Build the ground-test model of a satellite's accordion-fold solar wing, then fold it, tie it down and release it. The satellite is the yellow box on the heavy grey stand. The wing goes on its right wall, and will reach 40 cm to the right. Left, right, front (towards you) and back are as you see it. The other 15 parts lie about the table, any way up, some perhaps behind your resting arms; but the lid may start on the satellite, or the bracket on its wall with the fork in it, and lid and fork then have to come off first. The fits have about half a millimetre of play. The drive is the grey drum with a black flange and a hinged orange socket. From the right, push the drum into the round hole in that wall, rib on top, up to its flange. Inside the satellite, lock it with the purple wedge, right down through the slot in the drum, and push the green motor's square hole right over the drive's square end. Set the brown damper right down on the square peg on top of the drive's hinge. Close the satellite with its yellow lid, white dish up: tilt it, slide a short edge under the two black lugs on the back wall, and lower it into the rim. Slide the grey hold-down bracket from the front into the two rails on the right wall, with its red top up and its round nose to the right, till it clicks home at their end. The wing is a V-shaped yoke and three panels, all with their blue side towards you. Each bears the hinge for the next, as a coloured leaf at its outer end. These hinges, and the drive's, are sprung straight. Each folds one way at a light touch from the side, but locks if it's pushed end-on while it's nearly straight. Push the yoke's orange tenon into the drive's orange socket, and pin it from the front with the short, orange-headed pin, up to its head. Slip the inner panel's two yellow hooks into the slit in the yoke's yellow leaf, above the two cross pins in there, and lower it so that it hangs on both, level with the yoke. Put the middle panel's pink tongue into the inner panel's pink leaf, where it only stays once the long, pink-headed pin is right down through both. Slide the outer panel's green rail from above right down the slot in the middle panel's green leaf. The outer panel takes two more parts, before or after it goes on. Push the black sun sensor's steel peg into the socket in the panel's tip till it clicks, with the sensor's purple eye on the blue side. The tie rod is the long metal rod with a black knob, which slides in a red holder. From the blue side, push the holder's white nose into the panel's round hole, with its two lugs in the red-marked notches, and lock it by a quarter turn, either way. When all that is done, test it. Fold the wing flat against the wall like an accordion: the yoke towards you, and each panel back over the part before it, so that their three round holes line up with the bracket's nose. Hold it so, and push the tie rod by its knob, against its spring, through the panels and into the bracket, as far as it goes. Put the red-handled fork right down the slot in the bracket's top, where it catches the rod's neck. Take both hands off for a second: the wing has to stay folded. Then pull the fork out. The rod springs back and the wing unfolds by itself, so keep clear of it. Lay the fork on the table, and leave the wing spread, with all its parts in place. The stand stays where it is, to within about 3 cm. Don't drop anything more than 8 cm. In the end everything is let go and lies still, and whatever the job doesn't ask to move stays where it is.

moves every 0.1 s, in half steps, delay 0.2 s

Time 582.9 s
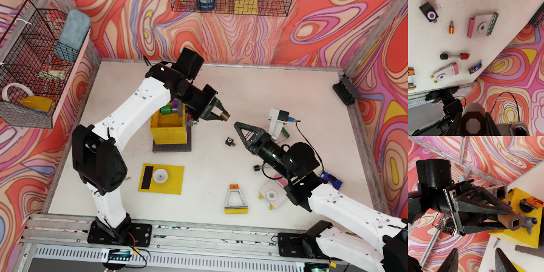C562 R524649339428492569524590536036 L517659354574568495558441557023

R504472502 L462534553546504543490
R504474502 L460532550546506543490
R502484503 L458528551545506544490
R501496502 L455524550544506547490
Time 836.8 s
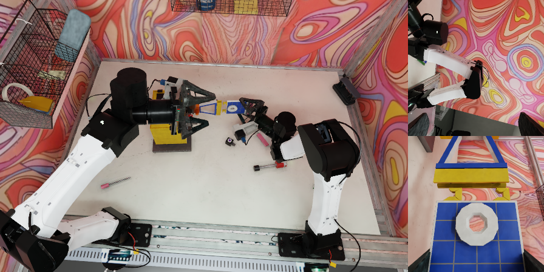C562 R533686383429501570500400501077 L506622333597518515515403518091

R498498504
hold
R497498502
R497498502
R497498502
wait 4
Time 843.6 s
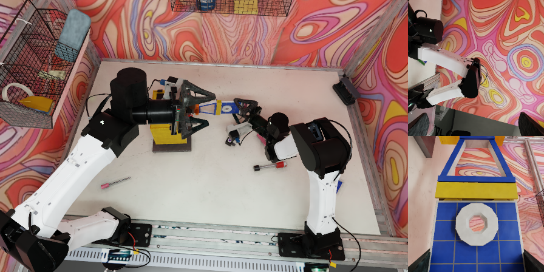C562 R528687384428499570499400498077 L506622333597518515515403518091

R500500497500500500490
hold
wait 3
R499502498500500500515
R498500501500500500515
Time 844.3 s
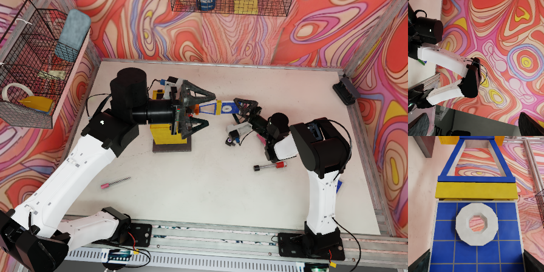C562 R528687384428499570500400498077 L506622333597518515515403518091

R500500500500500500513
hold
hold
hold
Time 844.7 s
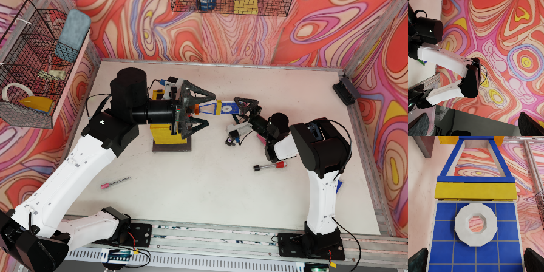C562 R528687384428499570500400498091 L506622333597518515515403518091

R506504495
R512504493
R518504487
R521506482
R523508478
R522502476
R521494477
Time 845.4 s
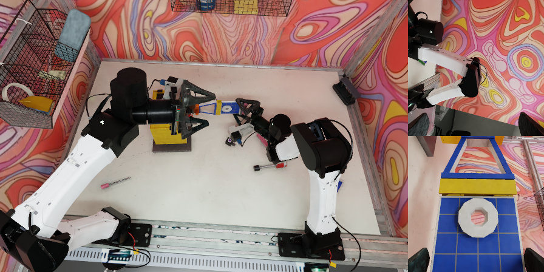C562 R530688383428499570500400498091 L506622333597518515515403518091

R521490477
R522490476
R525490477
R525490479
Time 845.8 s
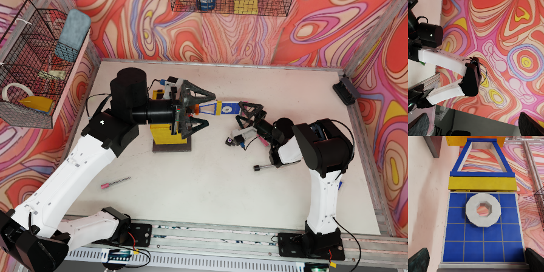C562 R533689380428499569499400498091 L506622333597518515515403518091

R521490482
R517490483
R517490483
R516490481
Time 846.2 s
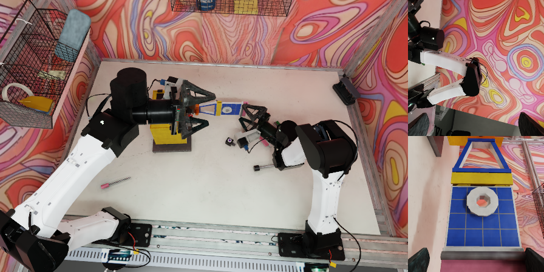C562 R536689378428499569499400498091 L506622333597518515515403518091

R517490483
R512490486
R508484491
R505482494
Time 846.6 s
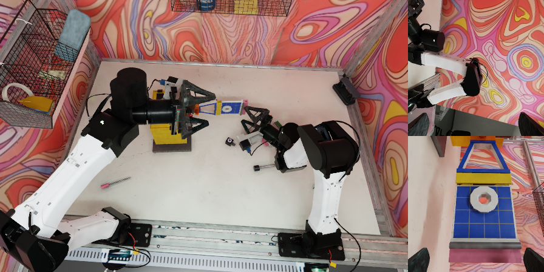C562 R538690376428500569499400499091 L506622333597518515515403518091

R504482495
R504482495
R504482495
R504482495
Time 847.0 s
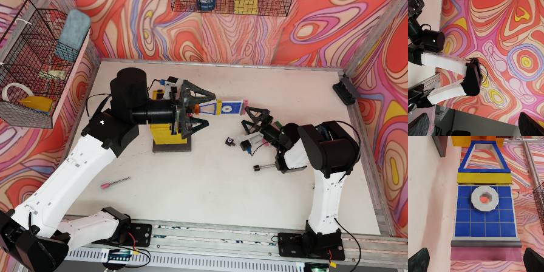C562 R538690375428500569499400499091 L506622333597518515515403518091

R504482495
R504482495
R504482495
R504486495
R503492498
hold
R503504500
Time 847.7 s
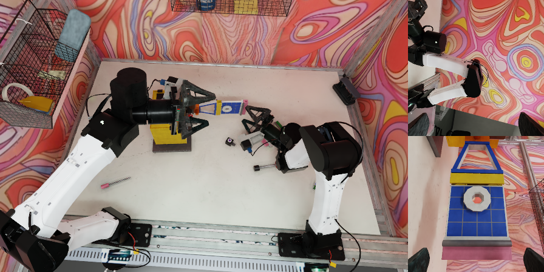C562 R538688375428498569500400497091 L506622333597518515515403518091

R502504499
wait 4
R527502510498506494500
R551500522501512487500
R576500529501518482500
R584504530501520477500
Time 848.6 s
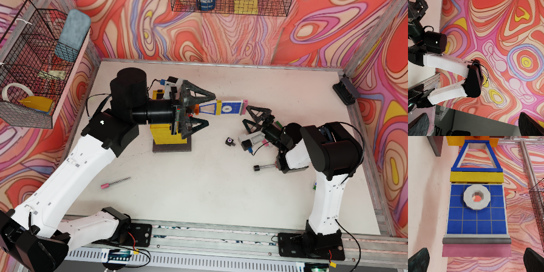C562 R540687375429499570499400497091 L506622333597518515515403518091

R581510525499520476500
R581514525497520475500
R579514523495520474500
R581514525493520473500
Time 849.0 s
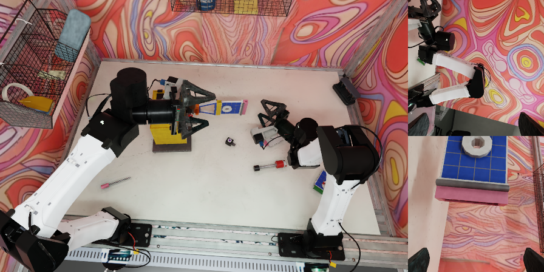C562 R554685380438503579490401496091 L506622333597518515515403518091

R556502538486520478500
R531490552481520481500
R498476561475520486500
R477474559468520491500
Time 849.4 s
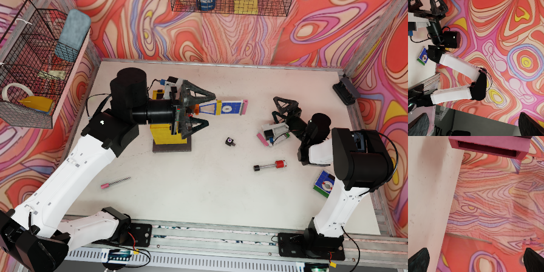C562 R566685384448511585481402501091 L506622333597518515515403518091

R458476548462520493500
R454480539461520494500
R458478524458524494500
R462474513460526492500
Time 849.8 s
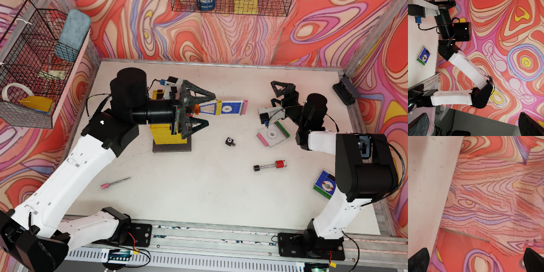C562 R562675393455520587477403510091 L506622333597518515515403518091

R463464497460526490500
R467456485462526488500
R470452470462526486500
R475450456464526484500
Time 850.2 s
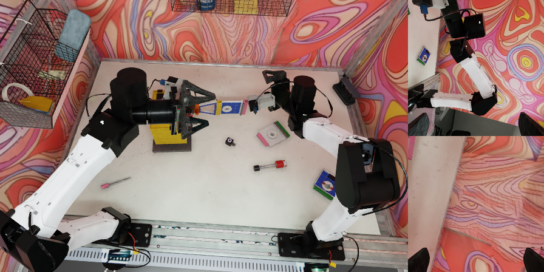C562 R554667396465534587476407527091 L506622333597518515515403518091

R488470447460524480500
R499488441458522476500
R520536453451518471500
R537574463446512470500
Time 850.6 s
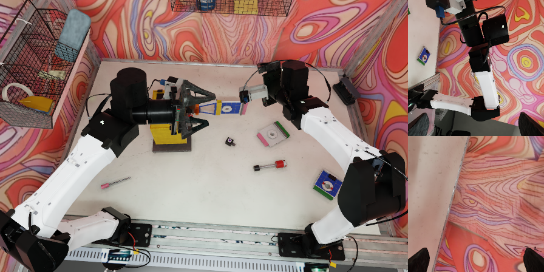C562 R548656391475547585474412541091 L506622333597518515515403518091

R542602469441506471500
R536622471440498472500
R538626467438496473500
R539618462438494473500
